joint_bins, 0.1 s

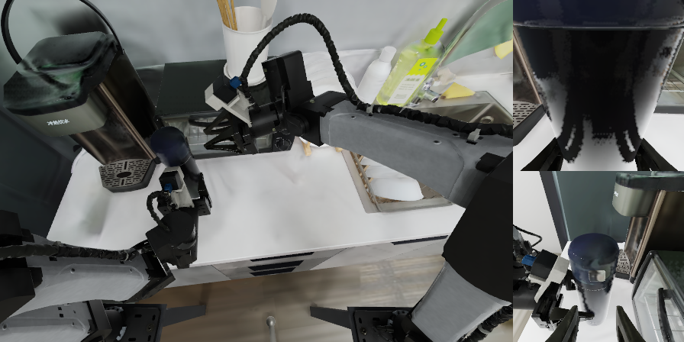R joints 34 114 90 -10 -60 -31, 334 95 233, -15 95 -27, 99 16 1, 36. L joints -50 95 15 68 -58 -11, 303 171 114, 98 15 -12, 15 -99 1, 64. Camera 54 -5 563, 52 1 -85, 1 -100 -1

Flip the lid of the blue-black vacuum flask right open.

131 129 130 130 130 131 97 128 128 128 128 128 128 135
